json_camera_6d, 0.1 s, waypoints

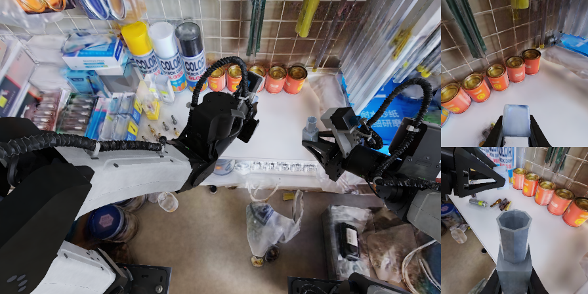R 204 -16 506, -60 -40 70, 71 -66 24, 25. L 69 -104 532, 51 -58 64, 83 53 -18, 24. Camera 549, -3 -46 -89
{"right": {"position": [0.204, -0.016, 0.506], "rotation": [-0.364, -0.640, -0.677, 0.713, -0.659, 0.239], "gripper": 0.025}, "left": {"position": [0.069, -0.104, 0.532], "rotation": [0.235, -0.617, -0.751, 0.826, 0.534, -0.179], "gripper": 0.024}}

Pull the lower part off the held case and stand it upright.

{"right": {"position": [0.245, -0.031, 0.482], "rotation": [-0.231, -0.632, -0.740, 0.854, -0.497, 0.158], "gripper": 0.000}, "left": {"position": [0.099, -0.122, 0.582], "rotation": [0.104, -0.705, -0.701, 0.950, 0.280, -0.140], "gripper": 0.000}}
